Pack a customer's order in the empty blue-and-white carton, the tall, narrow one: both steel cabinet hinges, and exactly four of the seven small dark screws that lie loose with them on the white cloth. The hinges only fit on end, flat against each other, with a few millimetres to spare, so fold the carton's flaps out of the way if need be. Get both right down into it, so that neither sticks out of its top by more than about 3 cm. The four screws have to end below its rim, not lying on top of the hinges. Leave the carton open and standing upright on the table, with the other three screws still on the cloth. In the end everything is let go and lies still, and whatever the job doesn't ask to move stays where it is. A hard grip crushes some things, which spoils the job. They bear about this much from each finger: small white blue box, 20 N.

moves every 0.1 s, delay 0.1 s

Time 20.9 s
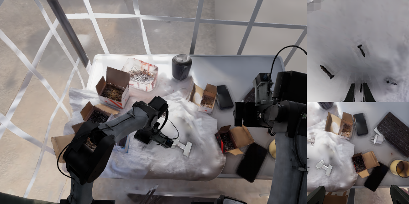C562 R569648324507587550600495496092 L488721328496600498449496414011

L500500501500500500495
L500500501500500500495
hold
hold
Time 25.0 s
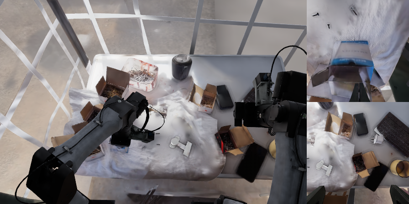C562 R569648324507587550600495496092 L463695318479598498491495401003

L499511500
L500509501
L501509502
L501510502
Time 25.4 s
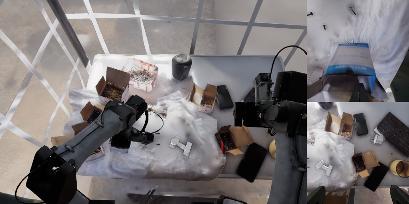C562 R569648324507587550600495496092 L463700318479598497491495401003

L500510501
L500510501
L500511501
L501508502
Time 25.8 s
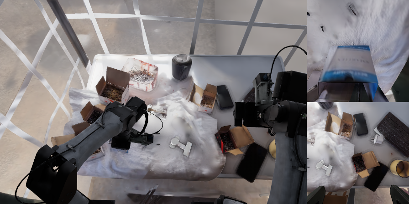C562 R569648324507587550600495496092 L462702318480598498491496401003

L501506501499502500514
L502504502499502500512
L501504502499502500508
L502504502
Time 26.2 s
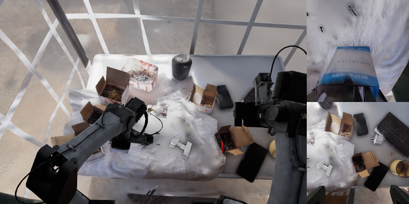C562 R569648324507587550600495496092 L462703318480598498491496401014

L502504502
L502504501
L501504501
L501503500
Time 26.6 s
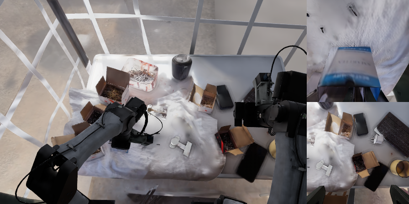C562 R569648324507587550600495496092 L462703318480598498490496401014

hold
hold
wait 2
L502487500
L503473500
